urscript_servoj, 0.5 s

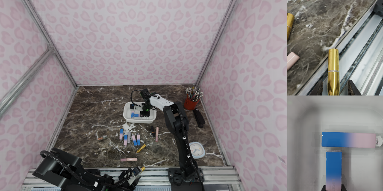R joints 26 129 99 -50 -17 -59, 402 -52 25, 1 34 -94, 100 -6 -1, 19. L joints -109 96 28 13 -42 -42, 2 -22 18, 48 -62 -62, -79 -61 -1, 37. Camera -115 -56 885, 64 -1 -77, -1 -100 1
servoj([0.4491, 2.2460, 1.7276, -0.8645, -0.3025, -1.0314]) # right
rq_move(204) # right
servoj([-1.9090, 1.6818, 0.4858, 0.2269, -0.7329, -0.7412]) # left
rq_move(154) # left

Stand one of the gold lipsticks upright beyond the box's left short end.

rq_move(154) # right
servoj([-1.9090, 1.6818, 0.4858, 0.2274, -0.7320, -0.7410]) # left
rq_move(255) # left
